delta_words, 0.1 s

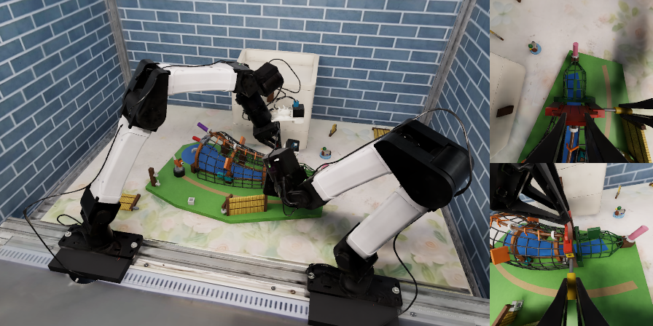R 97 609 708, -6 50 86, 98 18 -4, 11. L 95 562 809, 49 87 -2, -4 -1 -100, 26. Camera 704, 0 62 79, 100 0 0

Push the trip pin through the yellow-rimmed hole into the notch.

R left 2 up 2 away 3 tipleft 1 close 11 L right 0 close 2
